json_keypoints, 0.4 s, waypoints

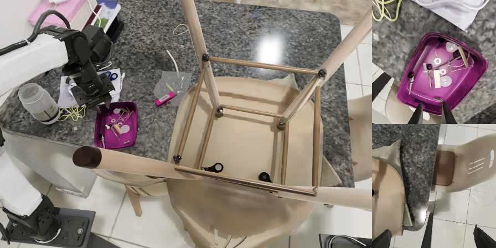R 276 -438 315, 50 2 -87, 2 -100 -1, 92. L 322 315 108, 5 2 -100, 63 -78 1, 20. Camera -93 -4 707, 53 10 -84, 11 -99 -5
{"right": {"points": [216.4, -440.7, 419.6, 275.1, -382.4, 316.2, 277.0, -494.2, 314.7]}, "left": {"points": [316.0, 312.4, 227.5, 334.4, 299.6, 107.9, 309.5, 330.7, 107.4]}}

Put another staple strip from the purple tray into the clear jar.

{"right": {"points": [216.4, -440.7, 419.7, 275.1, -382.4, 316.4, 277.1, -494.1, 314.8]}, "left": {"points": [313.7, 288.3, 193.3, 330.9, 281.5, 73.2, 303.2, 308.3, 73.9]}}
